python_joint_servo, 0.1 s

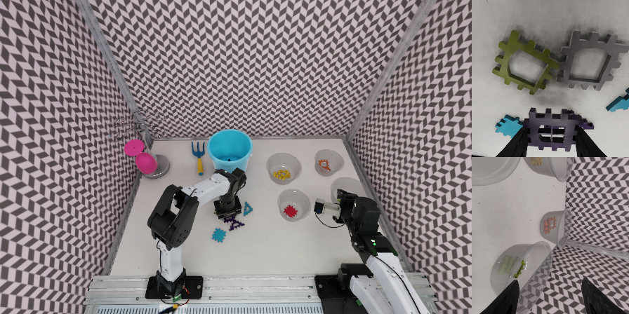R joints -2 37 22 -13 3 -89, 276 -319 157, 87 -8 -48, 48 -3 87, 64. L joints -34 108 74 -61 4 -51, 254 114 43, -13 -2 -99, 28 -96 -2, 48. Camera -103 74 892, 63 1 -78, 0 -100 -1
right.servo_j([-0.027, 0.650, 0.376, -0.221, 0.057, -1.550])
right.gripper.move(0.064)
left.servo_j([-0.597, 1.887, 1.292, -1.063, 0.076, -0.884])
left.gripper.move(0.048)

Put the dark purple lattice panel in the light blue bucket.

right.servo_j([-0.031, 0.639, 0.372, -0.217, 0.057, -1.550])
left.servo_j([-0.600, 1.858, 1.310, -1.077, 0.076, -0.903])
left.gripper.move(0.031)
